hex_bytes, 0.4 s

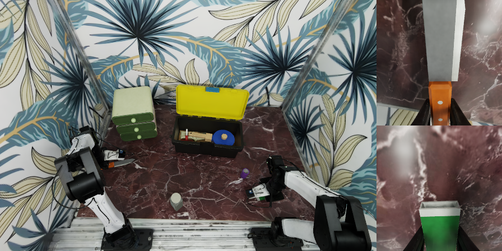R 373 889 281, 0 100 0, -18 0 98, 38. L -403 855 409, 0 100 1, 26 1 -97, 21. Camera 904, 1 79 61, 100 -1 0

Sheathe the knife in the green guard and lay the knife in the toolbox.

80080667A7FD7FE800FFF800800800800800800FFF
